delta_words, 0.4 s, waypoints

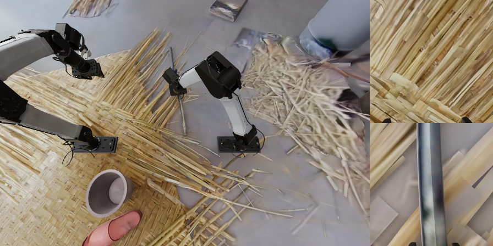R -48 715 502, -8 88 47, 98 0 18, 30. L -455 524 455, -6 97 24, 98 1 20, 59. Camera 746, 0 93 36, 100 0 0

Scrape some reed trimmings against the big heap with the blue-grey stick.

R right 1 down 1 tipaway 0 open 14 L right 0 tipaway 0 open 1
